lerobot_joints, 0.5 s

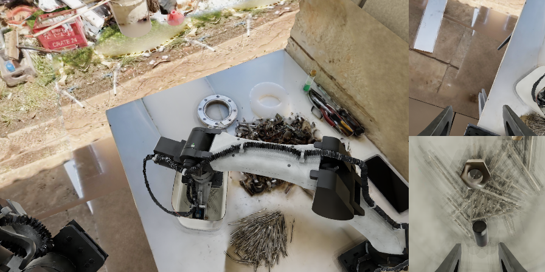R joints 46 141 125 -75 12 -103, 357 88 42, 15 -15 -98, 51 86 -5, 43. L joints 34 76 97 -84 6 11, 237 372 309, 43 17 -89, 38 -93 0, 59. Camera 121 199 713, 46 -21 -86, -42 -91 0
{"right_j1.pos": 46.1, "right_j2.pos": 141.0, "right_j3.pos": 125.4, "right_j4.pos": -74.5, "right_j5.pos": 12.2, "right_j6.pos": -103.4, "right_grip.pos": 46, "left_j1.pos": 34.2, "left_j2.pos": 76.4, "left_j3.pos": 97.4, "left_j4.pos": -83.8, "left_j5.pos": 5.8, "left_j6.pos": 10.6, "left_grip.pos": 63}

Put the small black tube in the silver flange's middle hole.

{"right_j1.pos": 46.1, "right_j2.pos": 142.0, "right_j3.pos": 121.5, "right_j4.pos": -70.9, "right_j5.pos": 12.1, "right_j6.pos": -102.9, "right_grip.pos": 45, "left_j1.pos": 34.2, "left_j2.pos": 76.4, "left_j3.pos": 97.4, "left_j4.pos": -83.8, "left_j5.pos": 5.8, "left_j6.pos": 10.6, "left_grip.pos": 64}
